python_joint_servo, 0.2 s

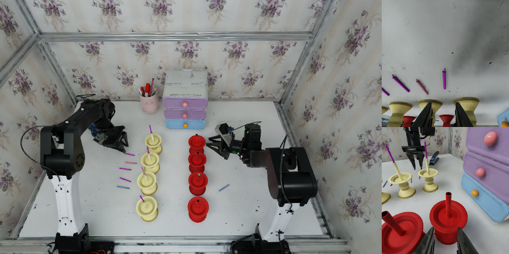R joints 2 104 45 28 -61 -27, 391 -146 113, 39 89 -25, 91 -41 -2, 29. L joints -2 126 106 -72 20 -78, 404 232 51, -10 -35 -93, 97 -23 -2, 29. Camera -139 -54 861, 63 -1 -77, -1 -100 1
right.servo_j([0.027, 1.818, 0.788, 0.487, -1.064, -0.463])
right.gripper.move(0.029)
left.servo_j([-0.035, 2.204, 1.842, -1.259, 0.356, -1.354])
left.gripper.move(0.029)

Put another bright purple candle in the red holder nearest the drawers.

right.gripper.move(0.030)
left.servo_j([-0.023, 2.205, 1.799, -1.212, 0.354, -1.341])
left.gripper.move(0.030)
